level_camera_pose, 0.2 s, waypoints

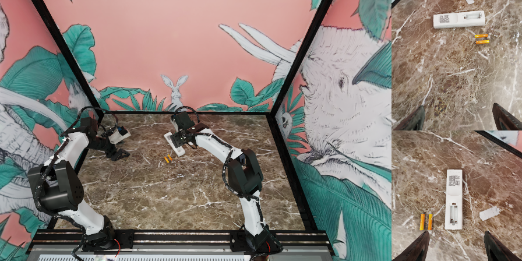R -78 735 555, -33 79 51, 82 -1 57, 70. L -347 738 490, 54 78 33, 53 -1 -85, 84. Camera 880, 0 77 63, 100 0 0
R480684389467579551582499557070 L413684372554578533553499415084

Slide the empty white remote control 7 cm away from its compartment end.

R481686388467580550582498557070
